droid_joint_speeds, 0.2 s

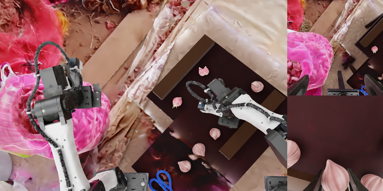R joints 41 110 67 -47 0 -34, 249 -94 27, -1 -1 -100, 97 -26 0, 38. L joints 14 78 97 -85 5 12, 272 361 323, 42 1 -91, 1 -100 0, 94. Camera 5 -15 1280, 25 19 -95, 3 -98 -19

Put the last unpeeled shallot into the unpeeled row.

[-0.02, 0.01, 0.00, 0.00, -0.03, -0.02, 0.32, 0.00, 0.00, 0.00, 0.00, 0.00, 0.00, 0.00]
